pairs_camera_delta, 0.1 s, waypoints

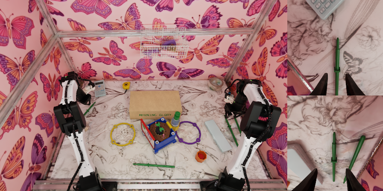R 523 127 935, 1 73 69, 100 -4 3, 51. L -368 47 1018, 9 50 86, 89 35 -29, 31. Camera 880, -1 -64 -77

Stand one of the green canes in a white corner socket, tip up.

R: position x=+4 y=+1 z=+0 rotation rx=-0.6 ry=+0.6 rz=-1.3 grip=+1 | L: position x=+0 y=+0 z=+0 rotation rx=-0.1 ry=-0.2 rz=-0.1 grip=-1
